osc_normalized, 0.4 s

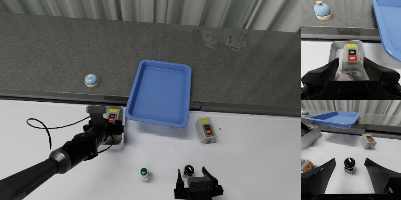R 257 -170 80, 89 7 -45, 9 -100 1, 75. L 440 137 79, 72 -2 -69, -2 -100 1, 70. Camera 119 -33 689, 58 1 -82, 2 -100 0

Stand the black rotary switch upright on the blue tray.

[0.064, 0.007, -0.069, 0.007, 0.007, 0.002, -0.13, -0.082, -0.055, 0.382, -0.018, -0.048, -0.187, -0.42]
